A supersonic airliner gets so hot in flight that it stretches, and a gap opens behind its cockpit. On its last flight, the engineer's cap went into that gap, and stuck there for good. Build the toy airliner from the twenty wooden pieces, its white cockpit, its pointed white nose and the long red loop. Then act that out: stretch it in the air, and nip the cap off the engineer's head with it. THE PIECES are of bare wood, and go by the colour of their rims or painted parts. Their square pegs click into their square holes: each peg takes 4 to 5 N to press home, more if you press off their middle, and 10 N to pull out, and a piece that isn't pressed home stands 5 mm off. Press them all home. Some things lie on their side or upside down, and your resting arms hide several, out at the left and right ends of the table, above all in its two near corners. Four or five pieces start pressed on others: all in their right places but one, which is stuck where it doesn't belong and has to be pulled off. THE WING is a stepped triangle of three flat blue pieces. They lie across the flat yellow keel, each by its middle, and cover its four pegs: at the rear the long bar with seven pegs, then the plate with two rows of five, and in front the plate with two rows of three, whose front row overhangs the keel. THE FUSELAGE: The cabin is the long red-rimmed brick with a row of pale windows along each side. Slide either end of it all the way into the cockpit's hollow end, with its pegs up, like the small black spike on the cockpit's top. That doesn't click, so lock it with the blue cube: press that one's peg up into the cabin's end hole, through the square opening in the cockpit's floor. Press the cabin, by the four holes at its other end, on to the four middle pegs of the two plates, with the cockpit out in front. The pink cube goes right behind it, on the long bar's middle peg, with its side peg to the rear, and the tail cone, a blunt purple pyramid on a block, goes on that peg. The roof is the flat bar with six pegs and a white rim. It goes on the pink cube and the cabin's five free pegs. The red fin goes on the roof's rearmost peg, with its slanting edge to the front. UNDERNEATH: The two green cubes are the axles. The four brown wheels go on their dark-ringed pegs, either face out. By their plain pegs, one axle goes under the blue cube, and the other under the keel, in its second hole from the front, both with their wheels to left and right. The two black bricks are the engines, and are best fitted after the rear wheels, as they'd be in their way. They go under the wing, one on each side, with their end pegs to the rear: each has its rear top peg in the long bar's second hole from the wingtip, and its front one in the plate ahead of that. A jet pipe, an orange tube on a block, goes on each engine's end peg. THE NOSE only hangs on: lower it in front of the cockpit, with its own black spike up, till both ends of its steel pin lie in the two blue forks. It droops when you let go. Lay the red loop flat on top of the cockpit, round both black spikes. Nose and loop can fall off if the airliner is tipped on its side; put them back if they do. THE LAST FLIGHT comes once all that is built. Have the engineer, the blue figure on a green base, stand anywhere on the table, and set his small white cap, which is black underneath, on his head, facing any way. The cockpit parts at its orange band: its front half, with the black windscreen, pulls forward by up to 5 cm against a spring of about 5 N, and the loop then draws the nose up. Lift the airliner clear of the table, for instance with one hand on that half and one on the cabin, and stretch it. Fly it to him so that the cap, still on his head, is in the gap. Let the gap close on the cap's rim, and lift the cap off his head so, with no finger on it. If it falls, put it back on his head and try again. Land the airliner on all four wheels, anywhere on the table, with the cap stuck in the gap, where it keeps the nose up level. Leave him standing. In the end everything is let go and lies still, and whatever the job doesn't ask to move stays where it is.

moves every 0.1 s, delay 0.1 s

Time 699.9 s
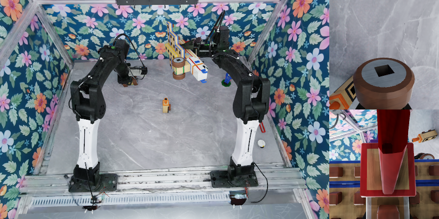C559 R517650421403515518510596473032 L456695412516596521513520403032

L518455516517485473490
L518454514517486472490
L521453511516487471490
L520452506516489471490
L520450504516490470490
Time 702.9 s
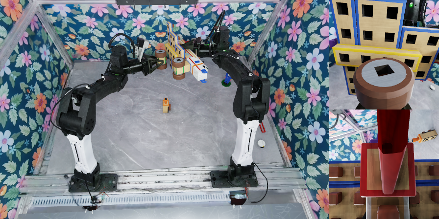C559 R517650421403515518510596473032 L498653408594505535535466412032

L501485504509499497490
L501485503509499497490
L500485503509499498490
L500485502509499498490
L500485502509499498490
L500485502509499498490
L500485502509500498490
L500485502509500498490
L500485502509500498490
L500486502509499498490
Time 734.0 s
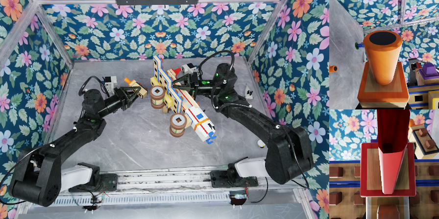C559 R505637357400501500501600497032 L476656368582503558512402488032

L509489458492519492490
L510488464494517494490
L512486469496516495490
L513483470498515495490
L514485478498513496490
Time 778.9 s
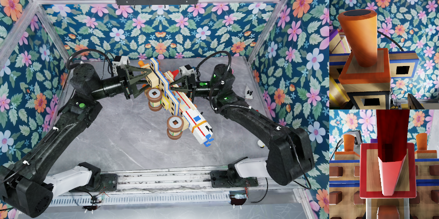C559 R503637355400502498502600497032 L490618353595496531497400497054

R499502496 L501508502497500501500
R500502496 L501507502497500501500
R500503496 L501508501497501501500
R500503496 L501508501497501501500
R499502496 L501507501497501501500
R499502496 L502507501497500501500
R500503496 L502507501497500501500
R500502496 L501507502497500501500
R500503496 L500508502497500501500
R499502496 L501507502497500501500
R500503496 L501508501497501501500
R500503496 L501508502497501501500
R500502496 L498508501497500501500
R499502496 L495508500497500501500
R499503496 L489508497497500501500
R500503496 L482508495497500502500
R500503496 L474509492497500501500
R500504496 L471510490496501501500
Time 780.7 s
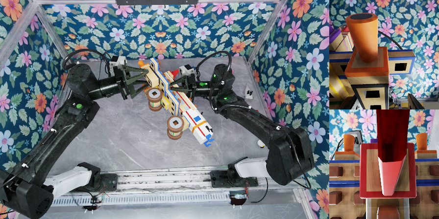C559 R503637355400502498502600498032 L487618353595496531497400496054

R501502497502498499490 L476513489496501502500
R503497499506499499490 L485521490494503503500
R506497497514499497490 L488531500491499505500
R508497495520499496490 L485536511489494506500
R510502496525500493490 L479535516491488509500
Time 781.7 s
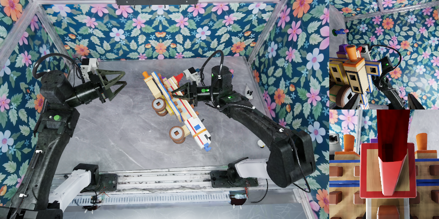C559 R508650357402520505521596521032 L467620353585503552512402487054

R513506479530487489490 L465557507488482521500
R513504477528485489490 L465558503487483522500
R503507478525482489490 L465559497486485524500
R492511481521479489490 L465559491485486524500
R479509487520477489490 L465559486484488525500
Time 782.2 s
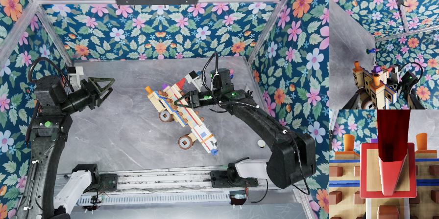C559 R513660355408539505536580548032 L454631355567524570537407495054

R469508491519477489490 L465560483482489525500
R463504493519477489490 L466562486479491525500
R461500494520478490490 L467564489477493524500
R471494494515482495490 L476554491479496518500
R472497493514483495490 L476556495478497517500
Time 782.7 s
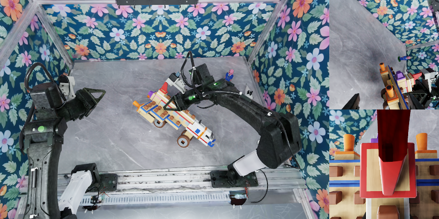C559 R501668355418558496538559571032 L442644351546547575562422511054

R470500492514482494490 L473555498477498518500
R473497491511484496490 L478545497480499514500
R468498489513482496490 L476544495480500516500
R467499488514481494490 L475545491479501517500
R461502487517479493490 L471546488478502520500
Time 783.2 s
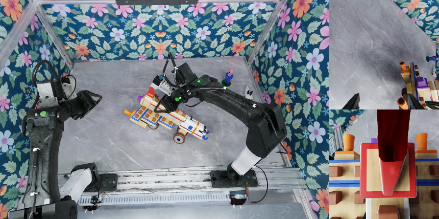C559 R491673356428569495534543583032 L433657354532567567576439524054

R457504485518477492490 L469547486476503521500
R460507483518476491490 L468547482474504520500
R463508483518477490490 L468545479473505520500
R465509482518477491490 L469543475473507519500
R467510480518477491490 L471541472472508518500
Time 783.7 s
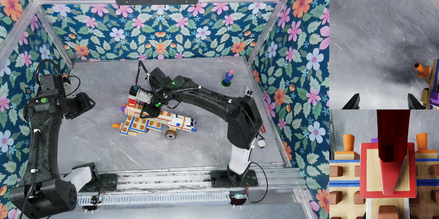C559 R475680352440580495518520596032 L421667355515584552589466531054

R470511483516479493490 L472539469471509516500
R474510487515482496490 L475535469471509514500
R482505491511485498490 L482529470475508510500
R489503494508489500490 L488524471478506507500
R492500496506491501490 L492520472480505504500
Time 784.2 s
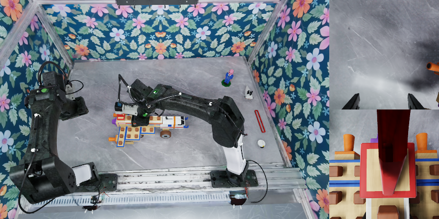C559 R466690347451587497503504600032 L412676352500594533596490526054

R493499495505492502490 L493519473481504502500
R493501492504491502490 L495519474482503501500
R494504490502491502490 L497518474483502500500
R495507488501491501490 L498517475483501500500
R496506488501492501490 L500516476484501499500
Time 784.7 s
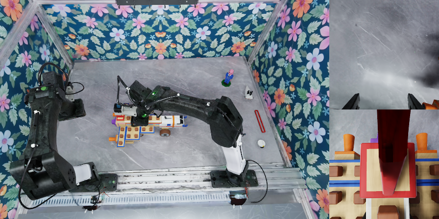C559 R465692348451587500501500600032 L408677350496596527598498522054

R497504490500493502490 L501516476485501499500
R497501491499494503490 L502515475486501499500
R497500491499494503490 L503515476486501498500
R496499492500494503490 L503515476486500497500
R496498492500494503490 L504515476486499497500
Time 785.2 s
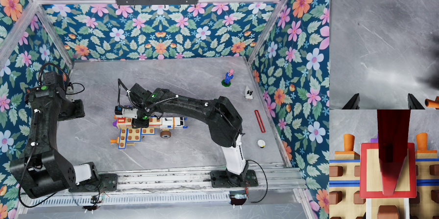C559 R466695347452588500501501600032 L408678350495597525598500520054

R496497492500493503490 L504514476486499497500
R496496492500493503490 L504514476486499497500
R497496491499494503490 L504514477487499497500
R497496491499494503490 L504514477487499497500
R497496491499494502490 L504514477487499497500
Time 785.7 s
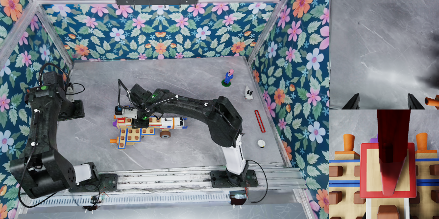C559 R466696348452588500501500600032 L407678349494597525598501520054

R497495491499493502490 L504514477487499497500
R497494491499493503490 L504514477487499497500
R497494491499494503490 L504514477487499497500
R497494491499494503490 L504514479488499497500
R497494491499494503490 L504512482489499497500
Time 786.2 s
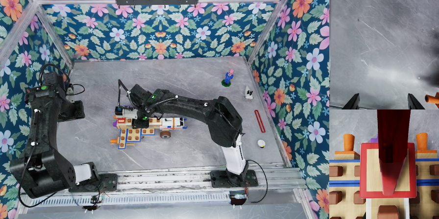C559 R466696348452588500501500600032 L408679348495597522598501520054

R497494491499493502490 L503510486492499498500
R497494491499493502490 L502507489494499498500
R497494492499494502490 L502506490495499498500
R497494492499494502490 L502506491495500498500
R497494492499494502490 L503506491495500498500
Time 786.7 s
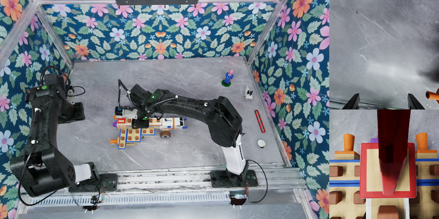C559 R466696347452588500500500600032 L408680346496598518598501520054

R497495492499494502490 L503506491495500498500
R497494492499494502490 L503506491495500498500
R497494492499494502490 L503506492495500498500
R497494492499494502490 L503506492495500498500
R497495492499494502490 L503506492495500498500
R497494492499495502490 L503505492496500499500
R498495493499495502490 L503505492496499499500
R498495494500496502490 L502505493496500499500
R498495494500496502490 L502504493497500499500
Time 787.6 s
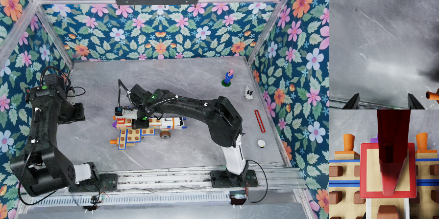C559 R465696347451587499499501600032 L408680345496599516598501520054

R498495494500496501490 L502504494497500499500
R498495494500496501490 L502504494497500499500
R496501495500497502490 L502504494497500499500
R495505495500497502490 L502504494497500499500
R495506495500497502490 L502504494497500499500
R495508494499497502490 L502504495497500499500
R495509495499497501490 L501502497
R496508494499497501490 L501501498
R496507494499497501490
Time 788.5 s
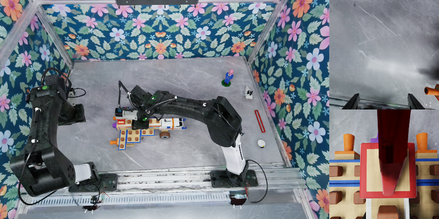C559 R465698347451587499499501600032 L408681344497599514598500520054

R496506494499497501490
R496506495500497501490
R497507495
R498508495499498501490
R498508495499499500490
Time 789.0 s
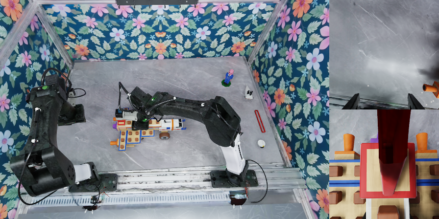C559 R465700347451587499499501600032 L408681344497599513598500520054

R497506496
R497504496
R497503496
R498503496
R498503496
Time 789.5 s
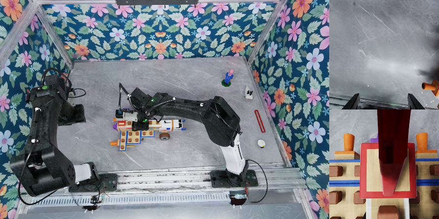C559 R465701347451587499499501600032 L408681344497599513598500520054

R498503496
R498503495
R498503496
R498502496500499500530
R498503496500499500530
R499503496500499500525
R504506494498499498500
R508508493497499496500
R509509492497499495500
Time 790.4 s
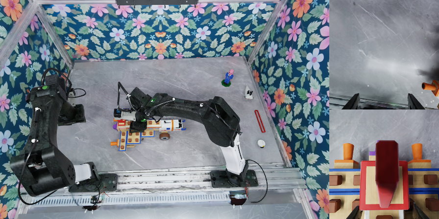C559 R462700348446584501498498600060 L408681344497599513598500520054

R510510492497499494500
R510510493497500494500
R510510493497500494500
R510510493497500494500
R510510493497500494500
R510510493497500494500
R510509493497500495500
R509509494497500495500
R508507495498500496500
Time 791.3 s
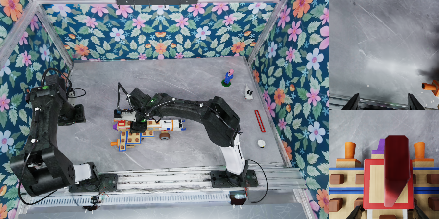C559 R462700347448585500497499600060 L408681344497599513598500520054

R507507496498500497500
R506506497498500497500
R506506497498500497500
R508496499500500498500
R510485501501500500500
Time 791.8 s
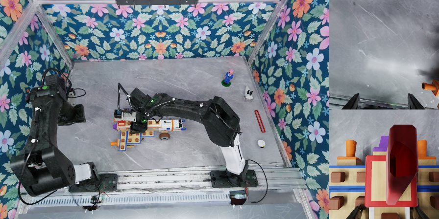C559 R463700347448586499497500600060 L408681344497599513598500520054

R513474501501499501500
R515464501501499502500
R518455501
R520450502
R522444503
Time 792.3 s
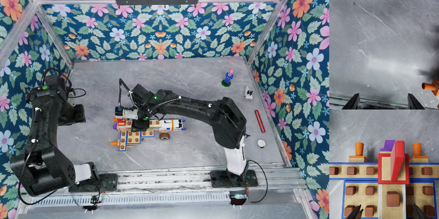C559 R466690346447585499497499600060 L408681344497599513598500520054

R524441502
R530447507499504497500
R537456513498508495500
R546477518496512492500
R551493521495514491500
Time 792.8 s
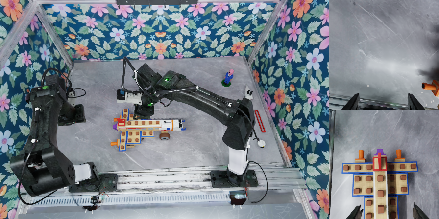C559 R472668350444583503501497600060 L408681344497599513598500520054

R549503519495513491500
R548504519496514492500
R547504519497514493500
R548503520497515494500
R549501521498515494500
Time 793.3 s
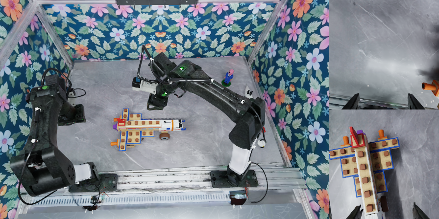C559 R487666359451587509518500598060 L408681344497599513598500520054

R550501519498516495500
R550502517497515495500
R551503514497516495500
R551503514497516495500
R552503511497516495500
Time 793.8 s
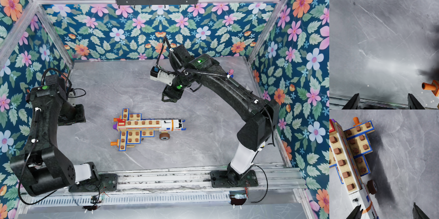C559 R504664368455588517537501593060 L408681344497599513598500520054

R552503509497516495500
R553503507496516495500
R552504505496516495500
R553505503496516495500
R553506500496517495500
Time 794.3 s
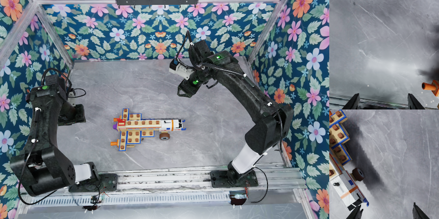C559 R522663374462589524555501584060 L408681344497599513598500520054

R552505499495517495500
R551501502496517496500
R550498506497518496500
R547498506497517496500
R544503511496516496500
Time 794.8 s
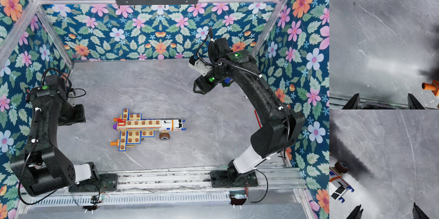C559 R540662378470591529572501570060 L408681344497599513598500520054

R542506516494516496500
R542511522493516496500
R543514524491517496500
R544515523491517496500
R544510522493517496500
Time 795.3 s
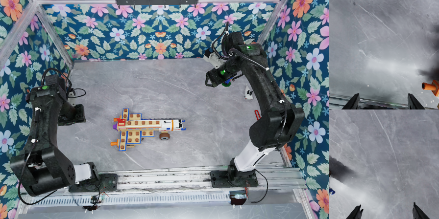C559 R555662387478592531584502554060 L408681344497599513598500520054

R545507519494516496500
R546507517494516497500
R547510516493516497500
R548512514492516497500
R549513512492516497500
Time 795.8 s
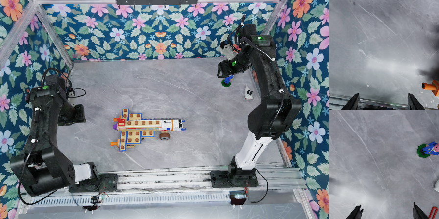C559 R571662397486593533594501535060 L408681344497599513598500520054

R549514509492516498500
R550515506492516498500
R550515505493516498500
R550516504493516498500
R550516502492516498500
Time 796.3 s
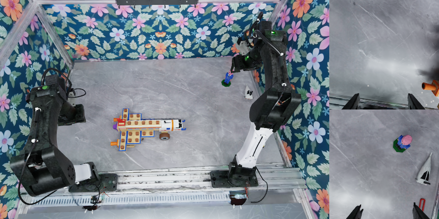C559 R588664403494594532599501516060 L408681344497599513598500520054

R551517500492515498500
R551518498492515499500
R550521497493515499500
R549522499494514499500
R546523499495513498500
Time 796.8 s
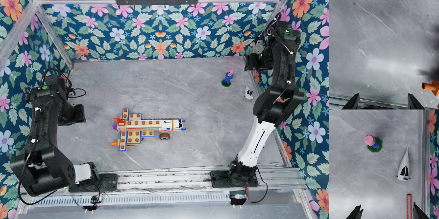C559 R607666406501595531600500498060 L408681344497599513598500520054

R539532499494511499500
R533542498493509500500
R529546499493508500500
R523551500496506499500
R518551501500505497500
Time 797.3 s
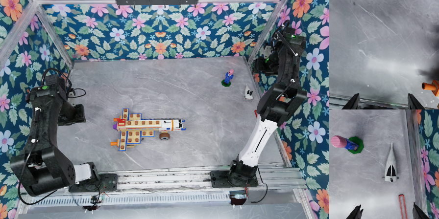C559 R618676406503596527599500486060 L408681344497599513598500520054

R513550500502503497500
R512537502506502495500
R513523506508502494500
R511519506507501495500
R508518505504501497500
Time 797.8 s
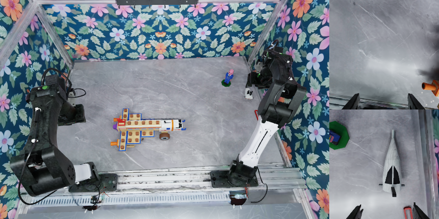C559 R619698404503597523599501485060 L408681344497599513598500520054

R506518501
R504516499500500499500
R503517497
R502515496
R502515495
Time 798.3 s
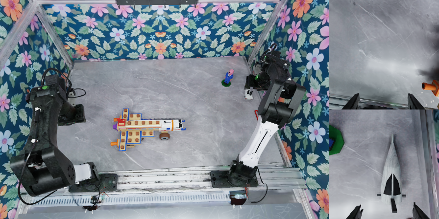C559 R619703406504596526599500485060 L408681344497599513598500520054

R503516495
R503515496
R503516496
R503517495497500500500
R503516496497500500500
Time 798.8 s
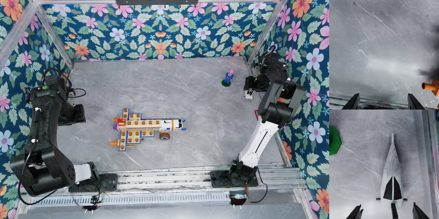C559 R619705406505596527599500485060 L408681344497599513598500520054

R503515495497500500500
R502516494496500501500
R502517493496500501500
R502516493495500501500
R502517493495500501500
R502517493495500501500
R502516493495500501500
R502516493496500501500
R502516493496500501500
R502516493496500501500
R502516493495500501500
R502516493495500501500
R501515493496500501500
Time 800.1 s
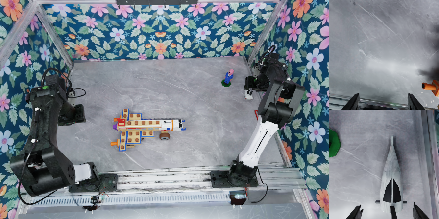C559 R620706406505596528599499485060 L408681344497599513598500520054

R501512493496500501500
R501510494497500500500
R501510494497500500500
R501510494497500500500
R502509494497500500500
R502509494497500500500
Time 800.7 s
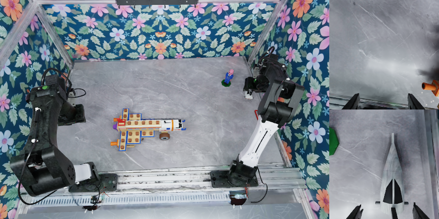C559 R619707406504596527599500485060 L408681344497599513598500520054

R502509495
R502508495
R502508495
R502508495
R502508495
R502509494
R502508495
R501508495
R501507496
R501507496
R501507496
R508510497497501500500
R515512498496503501500
R513520500497502500500
R512521500
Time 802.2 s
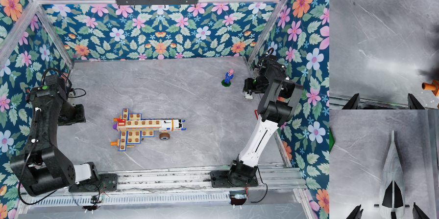C559 R620710406504597524599500484060 L408681344497599513598500520054

R507515500
R502515503
R499515503
R497516503
R498514501
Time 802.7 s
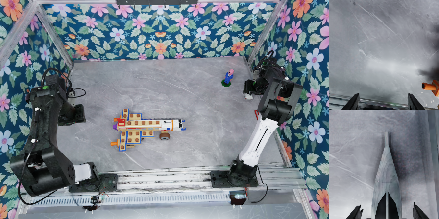C559 R622715407504597525599500483060 L408681344497599513598500520054

R500509502
R503505502500500499500
R503506502
R503507502
R503508502
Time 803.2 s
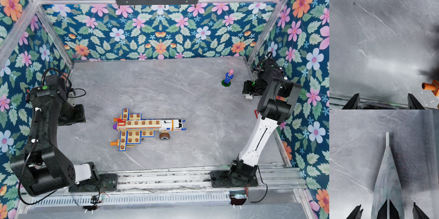C559 R622717408504597525599500484060 L408681344497599513598500520054

R503509501
R502509500
R502507500
R502506500
R502506499
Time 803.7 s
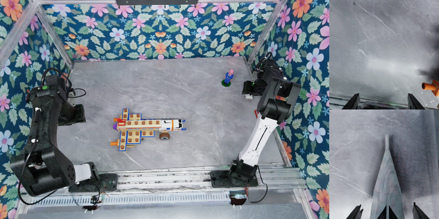C559 R622718408504597525599500484060 L408681344497599513598500520054

R502505499
R502506499
R502506499
R502506499
R502505499
R502504499
R502504499
R502504499
R502504499
R502504499
R502504499
R502504499
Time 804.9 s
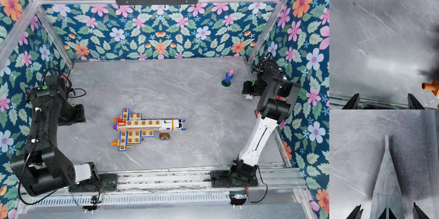C559 R622718408504597525599500484060 L408681344497599513598500520054

R501503499
R501502499
hold
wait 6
R500501499500500500460
R500501500500500500460
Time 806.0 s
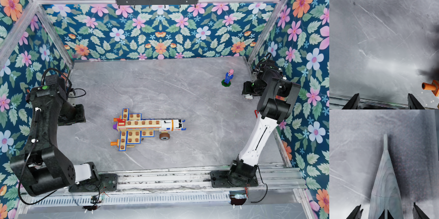C559 R623719408505597525599499483051 L408681344497599513598500520054

R500500500500500500460
R500500500500500500463
R500500500500500500463
R500500500500500500463
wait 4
R500490502501500500490
R501479504502500499490
R501469503
R501459503502502500490
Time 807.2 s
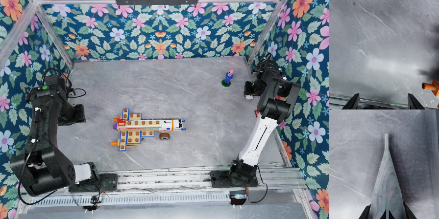C559 R623719408504597524599500483038 L408681344497599513598500520054

R493448504502504500490
R483439503502505499490
R467435499501510500490
R453432497500514502490
R450437494500517502490
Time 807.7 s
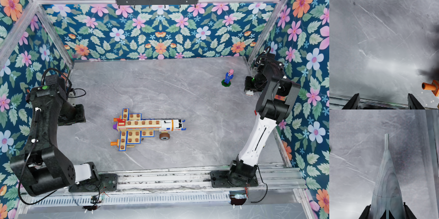C559 R618708408505598521598499478038 L408681344497599513598500520054

R454445490500518502490
R460453485499520502490
R476462487500516501490
R476462488501516500490
R472460488501517500490
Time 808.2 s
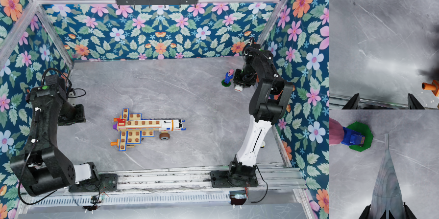C559 R600698406505599515593501463038 L408681344497599513598500520054

R466456488502517499490
R458458490503517499490
R457463490503517499490
R463469491503517499490
R465479495503516498490
